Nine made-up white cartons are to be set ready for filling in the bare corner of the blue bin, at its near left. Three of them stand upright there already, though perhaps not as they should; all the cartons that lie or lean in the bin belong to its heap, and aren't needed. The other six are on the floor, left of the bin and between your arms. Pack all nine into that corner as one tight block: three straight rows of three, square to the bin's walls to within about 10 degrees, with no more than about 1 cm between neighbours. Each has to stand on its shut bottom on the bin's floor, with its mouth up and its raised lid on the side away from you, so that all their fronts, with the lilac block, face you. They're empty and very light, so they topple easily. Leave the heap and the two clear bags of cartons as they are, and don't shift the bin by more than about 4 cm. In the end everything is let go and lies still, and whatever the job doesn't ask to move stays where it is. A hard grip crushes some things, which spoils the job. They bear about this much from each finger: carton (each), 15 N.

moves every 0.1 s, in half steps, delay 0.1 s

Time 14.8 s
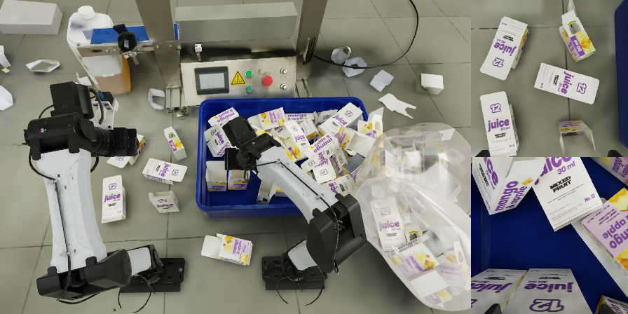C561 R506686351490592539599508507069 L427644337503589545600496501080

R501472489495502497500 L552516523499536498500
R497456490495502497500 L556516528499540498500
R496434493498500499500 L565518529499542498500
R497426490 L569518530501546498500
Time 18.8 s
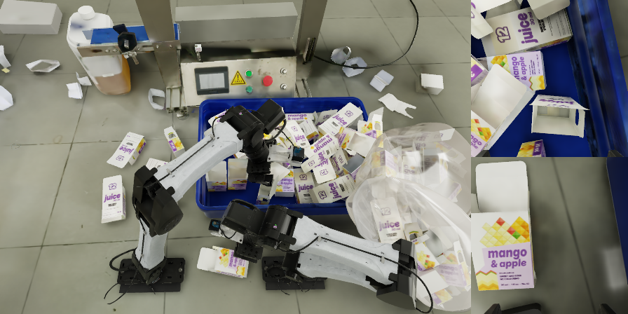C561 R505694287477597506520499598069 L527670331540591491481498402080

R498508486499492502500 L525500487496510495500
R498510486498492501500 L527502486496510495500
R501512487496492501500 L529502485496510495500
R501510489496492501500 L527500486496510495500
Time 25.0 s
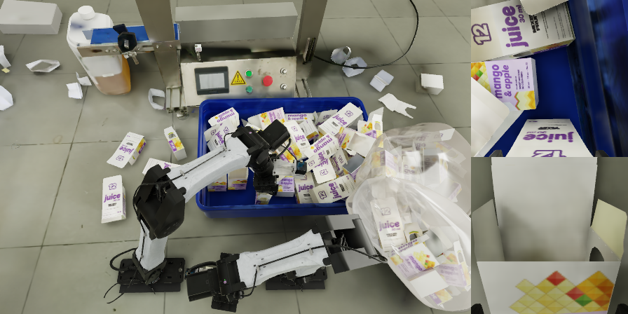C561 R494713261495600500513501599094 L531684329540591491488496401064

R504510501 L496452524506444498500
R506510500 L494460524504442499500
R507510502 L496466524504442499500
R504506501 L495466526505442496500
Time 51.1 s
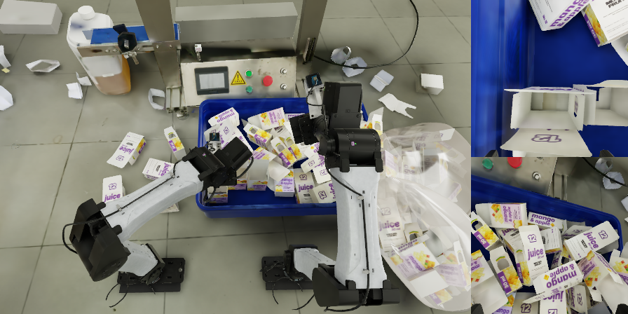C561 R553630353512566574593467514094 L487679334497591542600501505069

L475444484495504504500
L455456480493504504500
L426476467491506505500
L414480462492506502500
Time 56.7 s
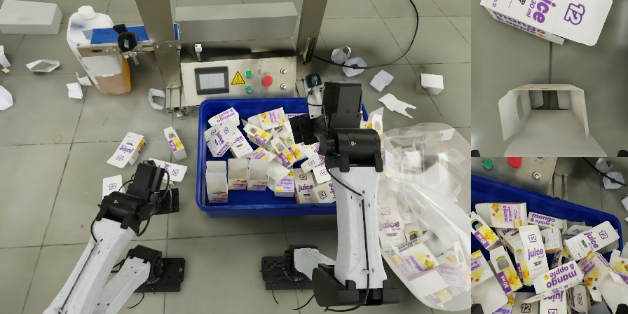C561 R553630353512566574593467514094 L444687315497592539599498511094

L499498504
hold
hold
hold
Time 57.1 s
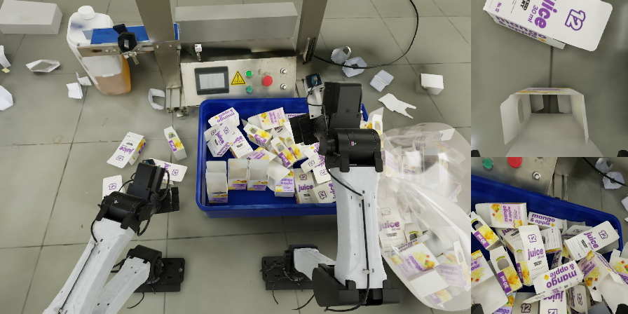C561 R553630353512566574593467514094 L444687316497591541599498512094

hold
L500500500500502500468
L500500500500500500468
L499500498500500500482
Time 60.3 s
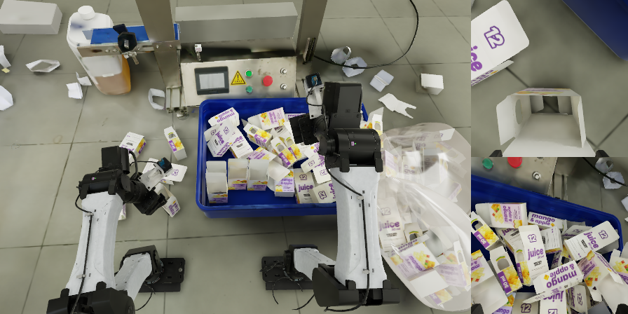C561 R553630353512566574593467514094 L442685319527593524569499428064

L521482507504562491500
L523482506504560491500
L521482507503560489500
L522484504503560489500
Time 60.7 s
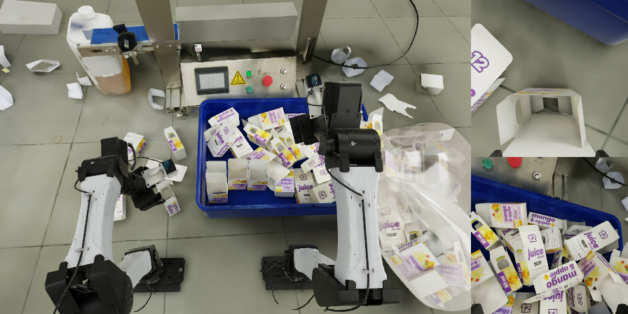C561 R553630353512566574593467514094 L443685321533593515546498411064

L522484504501558487500
L524484504501558487500
L524486504501558487500
L525488499501550487500
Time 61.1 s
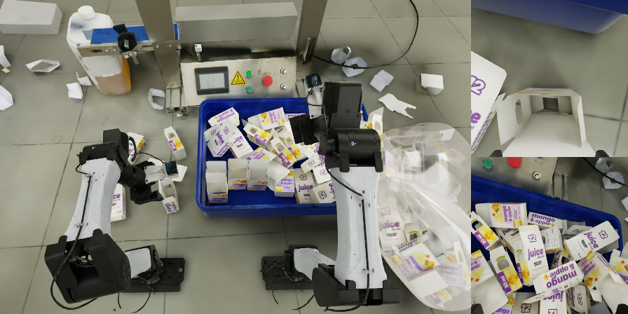C561 R553630353512566574593467514094 L443685324535593506521499402064

L524490497499544488500
L524490495497536488500
L522492496497534488500
L519496495497524488500
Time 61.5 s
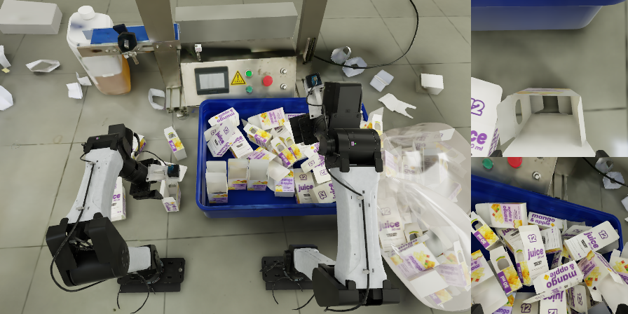C561 R553630353512566574593467514094 L444686325536593499500499400064

L516500491497514488500
L514500492495508489500
L514502492495504489500
L514502492493502490500
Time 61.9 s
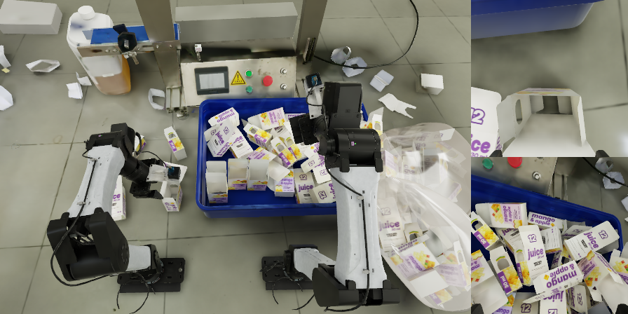C561 R553630353512566574593467514094 L444686326537593497492500400064

L514502492493502490500
L514500492493502490500
L514500492493502490500
L514500492493500490500
L514500492493500490500
L514500492493500490500
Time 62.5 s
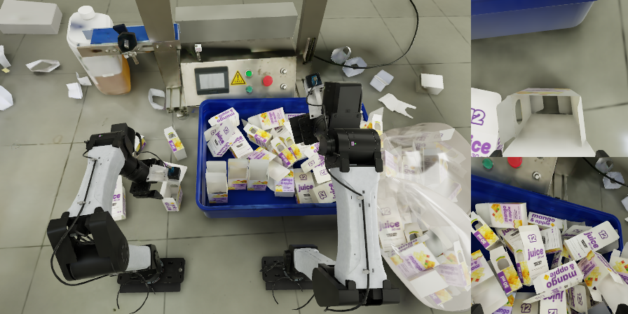C561 R553630353512566574593467514094 L444687326537593497492500400064

L512500490493500491500
L510500491494500493500
L506502492
L502502493
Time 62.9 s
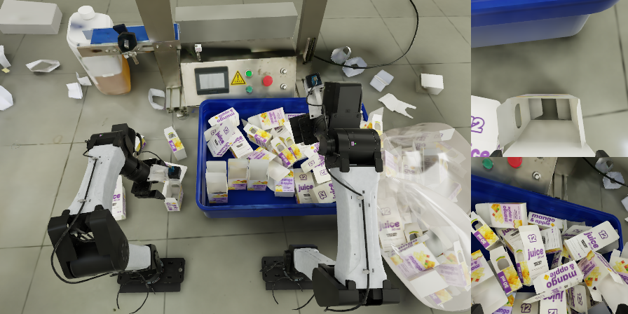C561 R553630353512566574593467514094 L446686326541591496492499400064

L500502494
L498502494
L496502495
L496502495
L496502495
L498502494
L498502494
L496502495
L496502495
L496502495
L499502496
L499500496
hold
L497500497
hold
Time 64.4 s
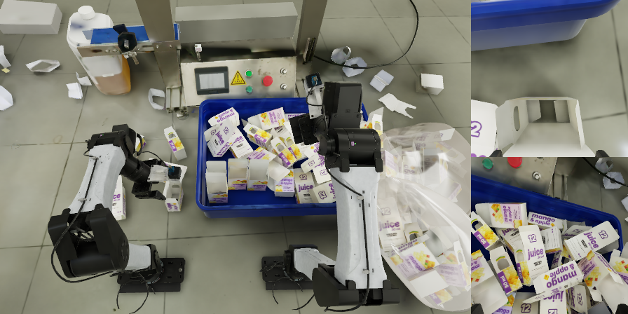C561 R553630353512566574593467514094 L446687325542591495491498400064

hold
hold
R489504497498496499500 L498500501501500502516
R477510494496492499500 L498500501501500502516
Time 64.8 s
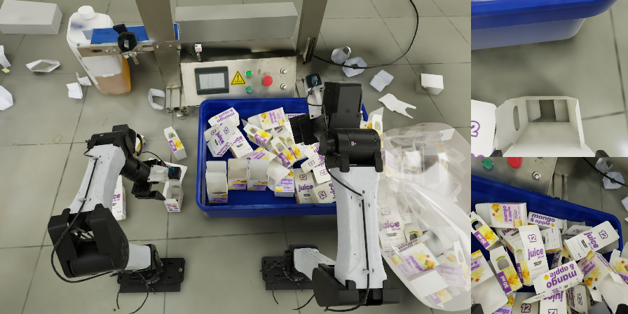C561 R553630353512566574593467514094 L446687324541591494491497400067

R462518492491486498500 L501490502502500499510
R449524488489482499500 L505478509505500496500
R437532485485478498500 L506462507503500497500
R432536482483478499500 L507448509505500496500
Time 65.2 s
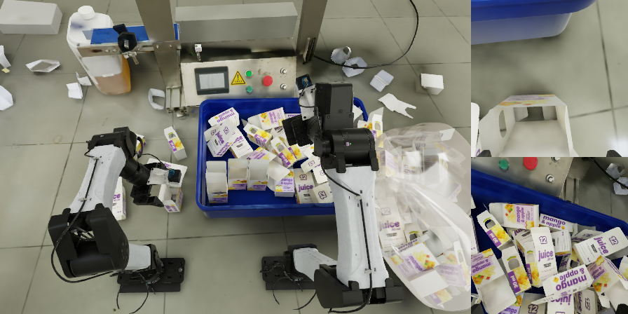C561 R546632353506567574592468522094 L446687321540591489491492401079

R426540482481476499500 L505430517509498495500
R424544482480476497500 L505420519509498495500
R449538488482484497500 L507436517509498495500
R447540488482484497500 L502450529511492495500
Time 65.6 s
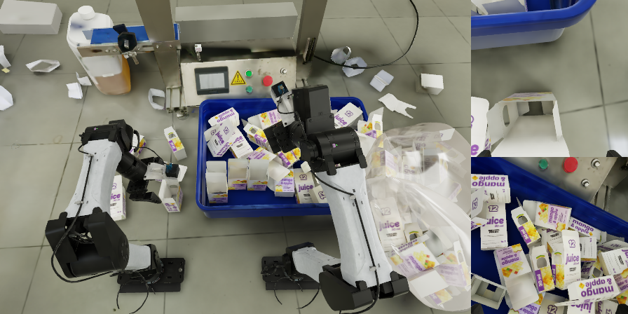C561 R533635351495571570587469538094 L445678322539591490491493401079

R442540485482482497500 L496464538510484493500
R444538487482482497500 L496468545515484494500
R440542486482482497500 L489472557518476491500
R434544486480480497500 L483476563520472490500
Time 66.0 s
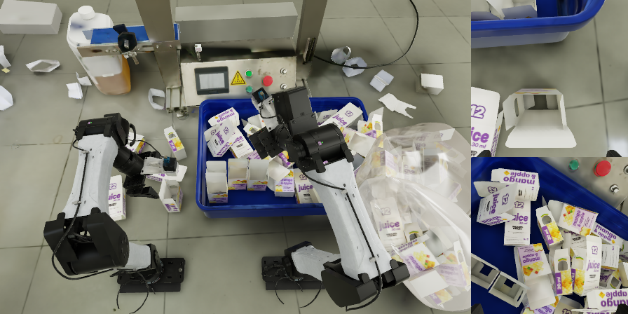C561 R523639349488575565582471549094 L444675324539592492495493400079

R435540483482480497500 L484478567520472490500
R432540482482478497500 L478482577524470489500
R430540480482478497500 L476486584526466488500
R432538480483478499500 L474488584526466488500
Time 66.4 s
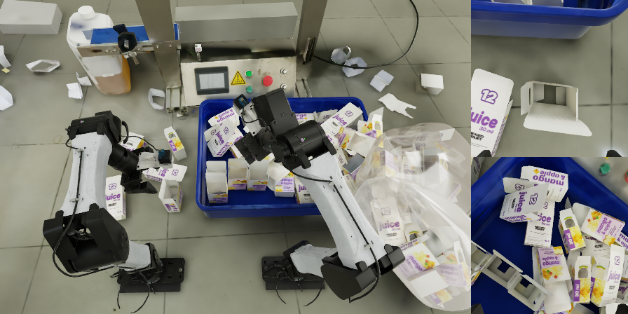C561 R512643347482579559575472560094 L441674328541591498508494401079

R428540481483478499500 L469492590528464488500
R426540480483476499500 L464494593528462488500
R427536479483476499500 L463496590528464488500
R424536480483476499500 L461500590526464488500
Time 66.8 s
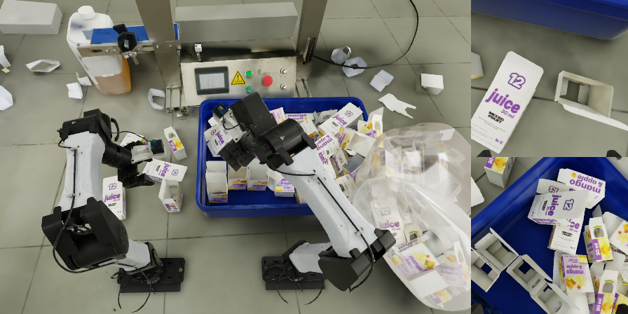C561 R501649344476583551566476571094 L436676335543590509526498403079

R419532479485476498500 L457506591525462487500
R424524480487476499500 L458506587525464487500
R419522479488476501500 L454510588525462487500
R419522479488474503500 L451508591528460488500
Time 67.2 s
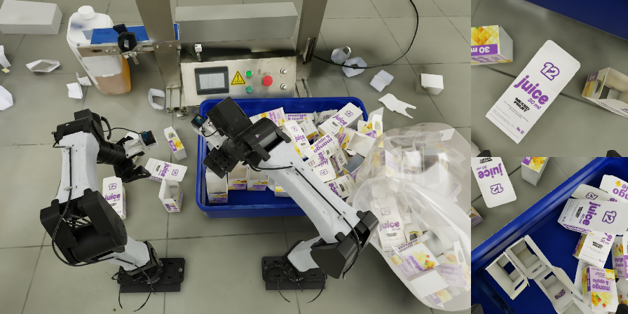C561 R489655341472587540556481580094 L429680342543588520543500410079

R422520481490476503500 L454506586526464488500
R419524479490474501500 L447506590528462490500
R417526478490472501500 L443508593528460490500
R426522480490474501500 L448504586528464490500
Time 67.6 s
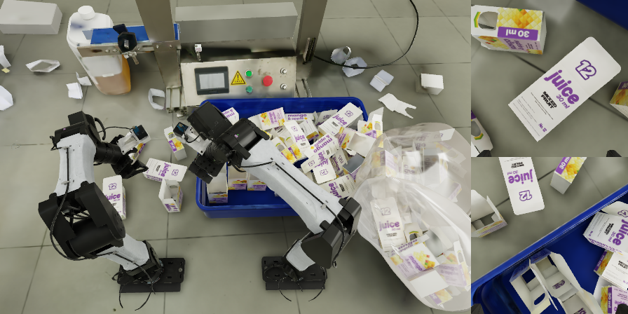C561 R478659338467589532547486587094 L423685349541586530559500419079

R423526476490472501500 L444506587528462490500
R420528475490472501500 L438504590528460490500
R429524477490474503500 L444500582528466490500
R428528475490474501500 L442502581528466490500
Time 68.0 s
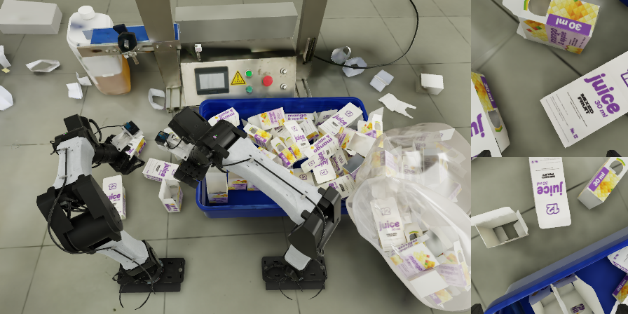C561 R466664334464590523535490593094 L416690356537584539573499432079

R426530473490474501500 L440504582528464490500
R437522476492478500500 L450498573527470492500
R437526476492476500500 L448498571527472492500
R446524478492478500500 L449494569527472494500
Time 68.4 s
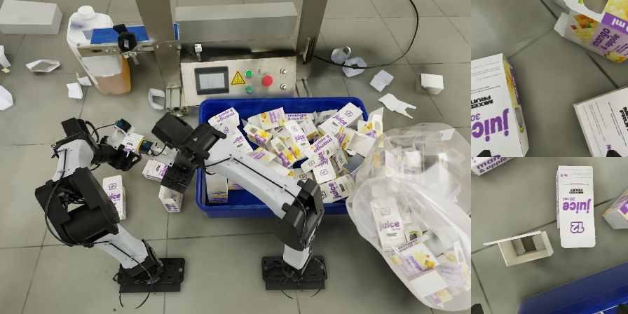C561 R456669331462591516525494597094 L410696361533582547584497446079

R448522479492480500500 L450494564526474497500
R452524478492482500500 L455494561524478497500
R459522479492484500500 L456490556524480497500
R463518481494484500500 L457486554525482499500
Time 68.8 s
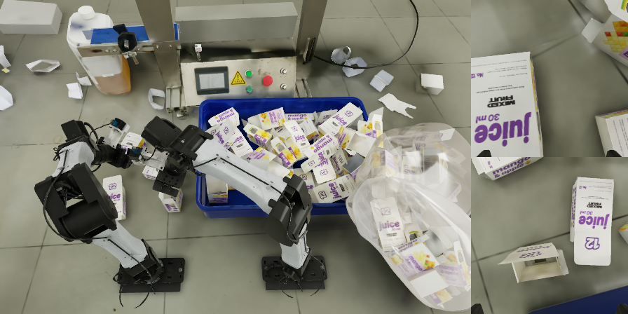C561 R450672329461591510518497598094 L406699365530580552590495456079

R468514482494486500500 L460486549523484500500
R473512485496488499500 L465482545521490502500
R477512486496490499500 L468482542521492502500
R477514486494490500500 L468482540520492505500
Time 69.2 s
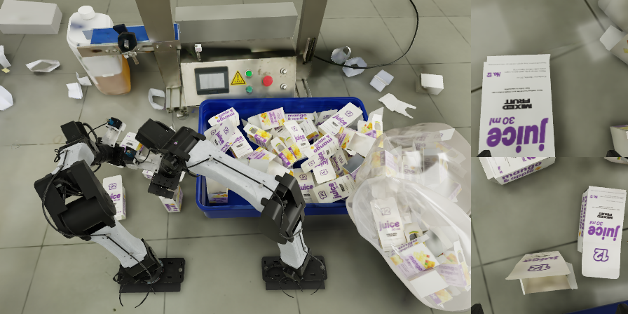C561 R446674327460591508514498599094 L404701368528578555593493463079

R477516486494490500500 L465482539520492505500
R475516486494490500500 L467486538520490505500
R480514487495490497500 L469486536520492505500
R484510488496492499500 L472482533518494505500
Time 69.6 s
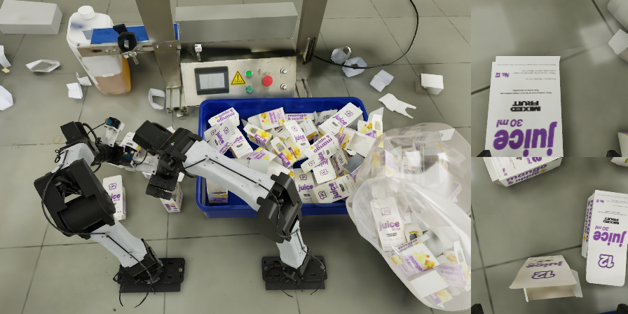C561 R444675327460591506511499599094 L402702369527578557594493466079

R488508489496492499500 L474478532518498505500
R493508490495494497500 L474476532519498507500
R493508490495494497500 L474474532519498507500
R493508490495494497500 L474474534521498507500
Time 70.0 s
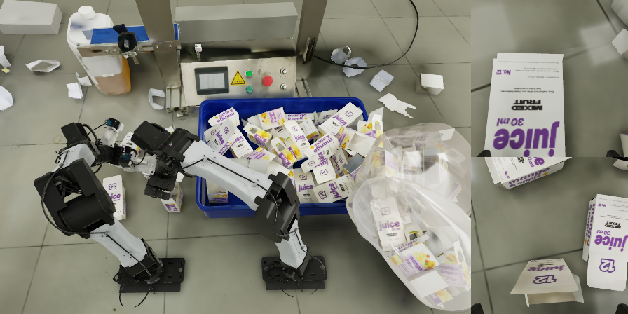C561 R443675327459591505510499599094 L402703369526578557594492467079

R497510488497496497500 L478474531519500507500
R502508491 L485476527516500506500
R503504495 L491478521513502502500
R504504499 L497482518509502502500
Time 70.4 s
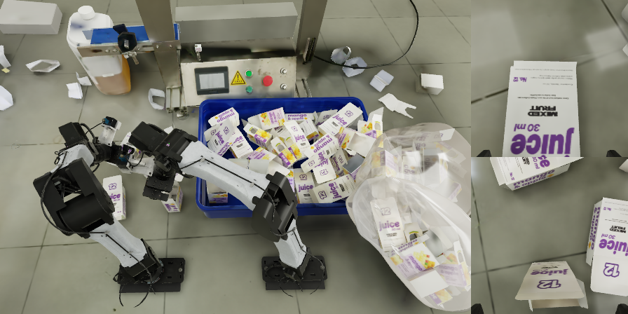C561 R442676325460591503508500600094 L399702371524575561595496468079

L499486511506502500500
L500494506
hold
hold
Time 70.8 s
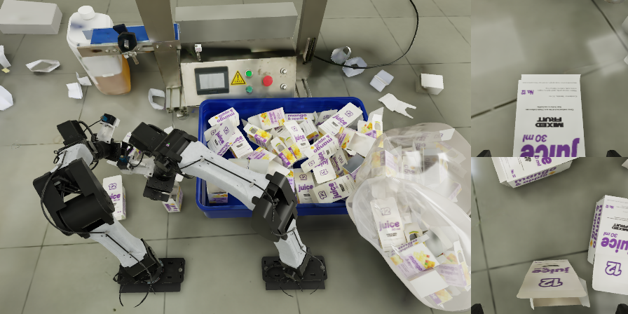C561 R442676325460592503508500600094 L399700373524573564595498468079

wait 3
R497508503501498502500
R491514507501496504500
R493530506501494504500
R495546504501494502500
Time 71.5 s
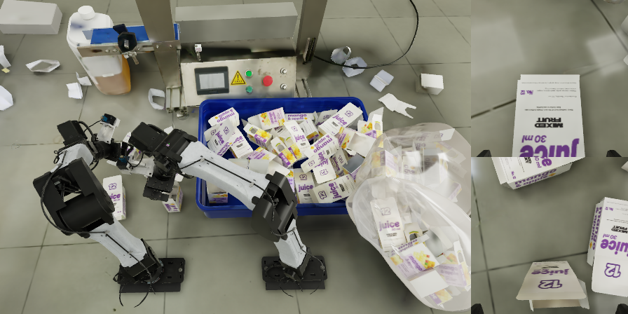C561 R441677325460591503507500600094 L399700373524573564595498467079

R498542501
R497530503
R495522504502498506500
R497524503
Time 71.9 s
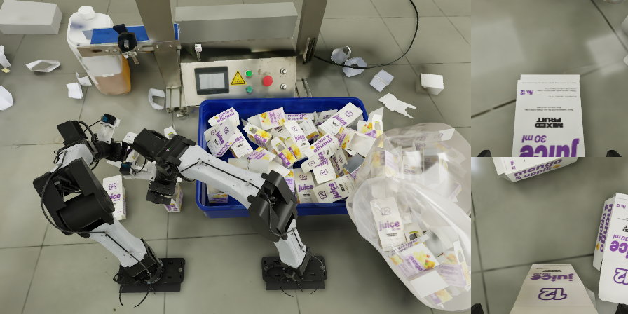C561 R441683325461592501505501600094 L399700373524573564595498467079

R499520502
R499508504
R499506504503498503500
R502506501
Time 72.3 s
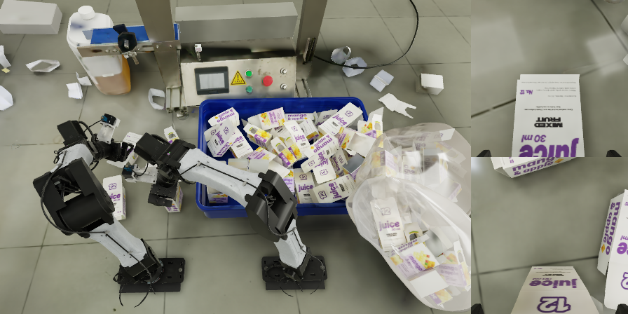C561 R441687325461592501504501600094 L399700373524573564595497467079

R504512501501500502500
R506514500
R504506501
hold
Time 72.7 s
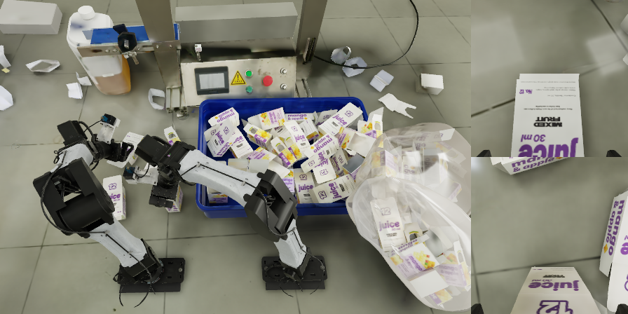C561 R442690324461592500503501600094 L399700373524573564595497467079

R502496501
R502494501
R502494501
R504494501
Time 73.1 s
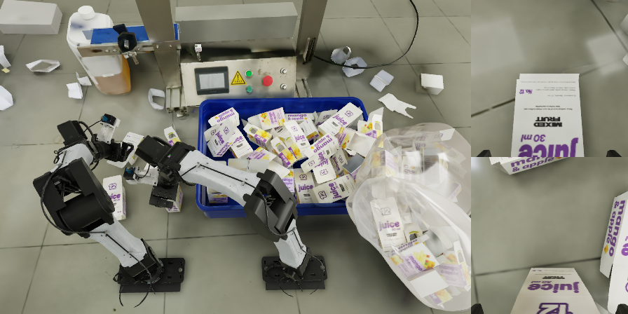C561 R441690324461592500503501600094 L399700373524573564595497467079

R502490501
R502488501
R500484500
R500488500
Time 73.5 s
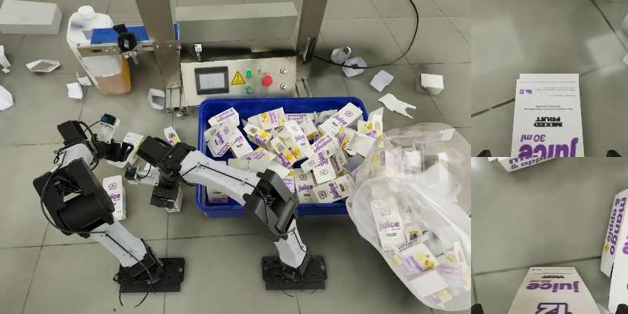C561 R442691325461592500504501600094 L399700373524573564595497467079

R500494500
hold
hold
hold
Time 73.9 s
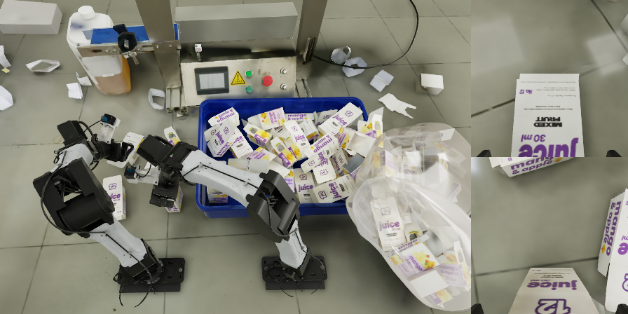C561 R442689325460591501504500600094 L399700373524573564595497467079

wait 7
R502502499499500498467
R504504499499500498467
R504502499499500498483
R504502499
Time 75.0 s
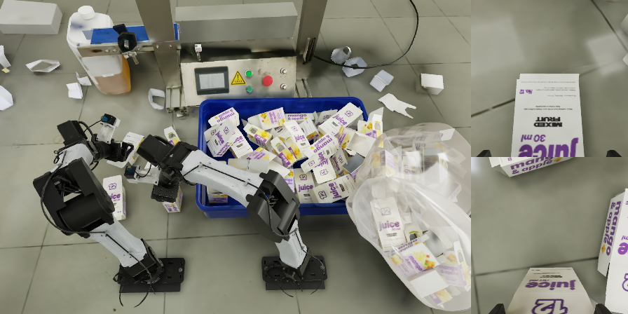C561 R442689325460591501504500600064 L399700373524573564595497467079

R504502499
R504502499
R509498495499500496500
R514492492496500493500
R516472491496500493500
R516454491495502491500
R512426497497510497500
R509412502499516502500
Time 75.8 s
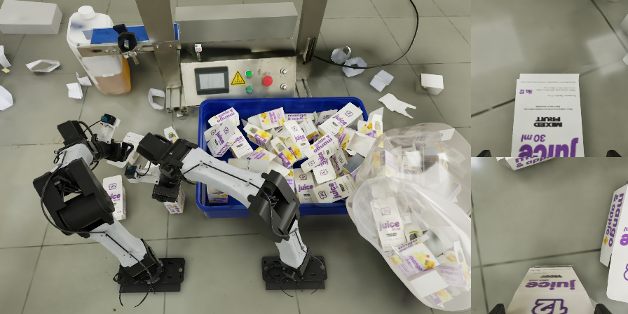C561 R444685324462593500504502600064 L399700373524573564595497467079

R517408501499526502500
R523400502499532504500
R532386503502540508500
R538376504505544511500
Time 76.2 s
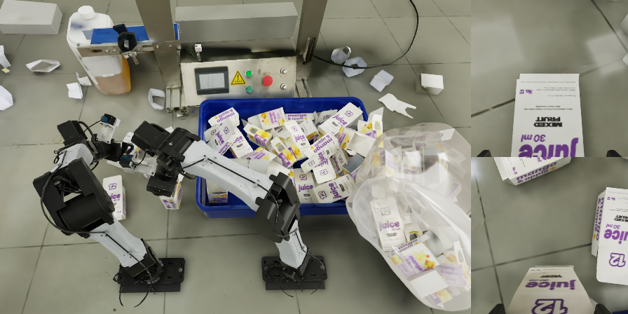C561 R444673324460592502514504599064 L399700373524573564595497467079

R549374503506548513500
R555380503506552513500
R568394504505554511500
R574406506505556509500
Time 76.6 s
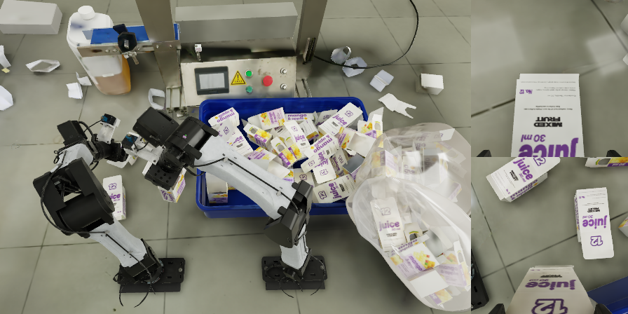C561 R450655325456589513534503594064 L399700373524573564595497467079

R586422509502556508500
R591432513504556507500
R575450514504544505500
R576464512503544503500
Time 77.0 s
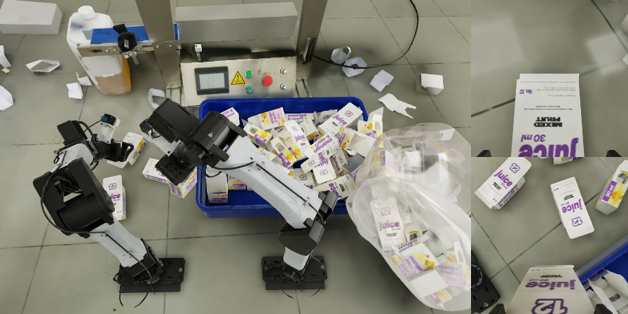C561 R462644325456587524555505583064 L399700373524573564595497467079

R580480512500544500500
R572490513499540498500
R579490513502542499500
R584494511502544499500
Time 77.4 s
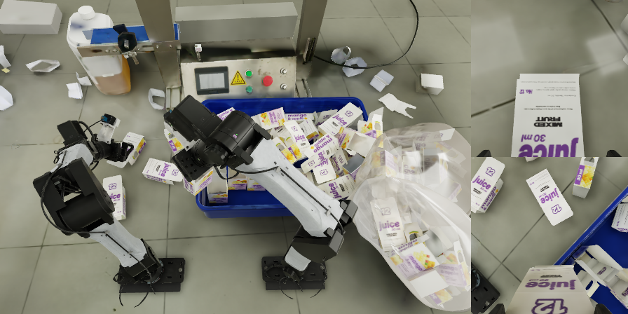C561 R473641326461587530570506571064 L399700373524573564595497468079

R576496512502538499500
R580498512504540501500
R581506514504542501500
R568508514504538499500
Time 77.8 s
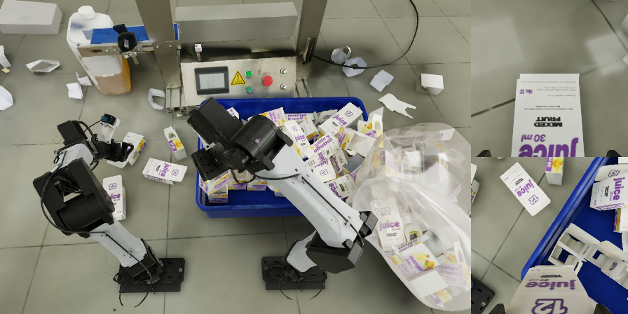C561 R486642327467588535581507558064 L399700373524573564595497468079

R568510518505540503500
R570518520505542503500
R559518518504536501500
R554520520507538502500
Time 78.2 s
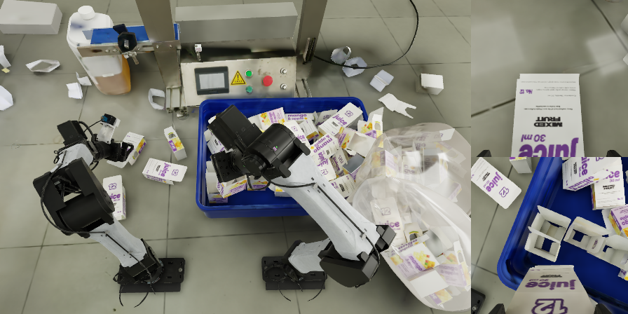C561 R498646327475589538591507542064 L399700373524573564595497468079

R551528525507540504500
R553554524505540503500
R547560526505540503500
R524536524509528504500
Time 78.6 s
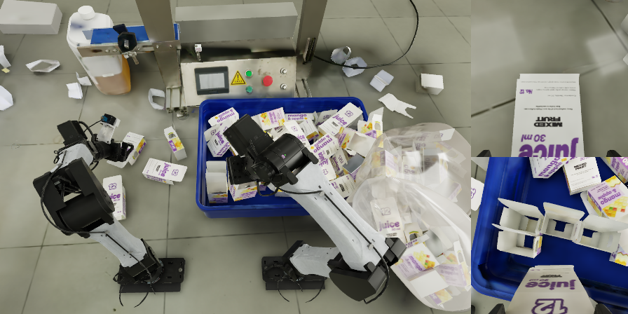C561 R507655327483591539597507525064 L399700373524573564595497468079

R510532526509522504500
R502530529510518505500
R505536526509518504500
R505528524509516502500
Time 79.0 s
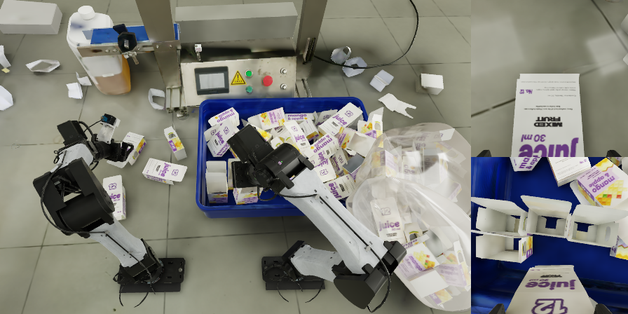C561 R510664328486591538598508516064 L399700373524573564595497468079

R500518523509514502500
R500510523511512501500
R502510522511510501500
R504508520510510499500
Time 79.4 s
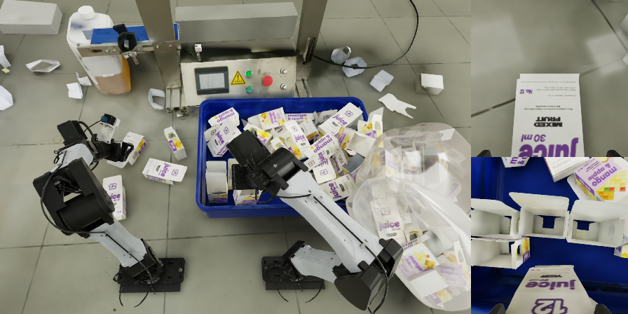C561 R510670329488592538599509512064 L399700373524573564595497468079

R504506520508508500500
R504504520508508500500
R504508520508508500500
R502506516508508498500
